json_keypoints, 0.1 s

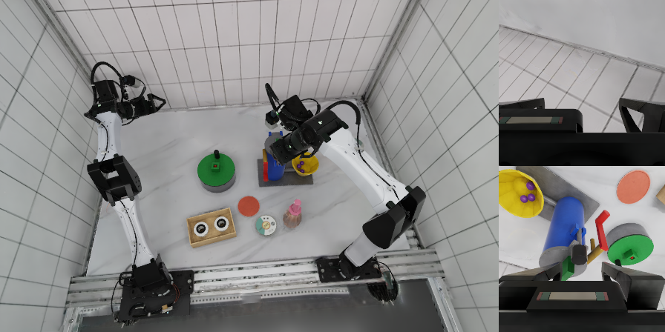R 318 -104 247, 35 23 -91, -53 85 1, 51. L 625 340 176, 63 -57 -52, 29 80 -53, 95. Camera -121 13 933, 50 -2 -86, -7 -100 -2
{"right": {"points": [276.9, -131.9, 356.5, 337.1, -134.5, 246.9, 299.8, -74.3, 247.9]}, "left": {"points": [549.0, 408.1, 238.4, 641.3, 385.5, 145.3, 608.5, 293.6, 205.9]}}

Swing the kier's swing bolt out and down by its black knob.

{"right": {"points": [282.5, -128.7, 344.6, 342.8, -132.2, 235.0, 305.8, -71.3, 235.8]}, "left": {"points": [549.0, 408.1, 238.7, 641.3, 385.6, 145.4, 608.4, 293.5, 206.3]}}
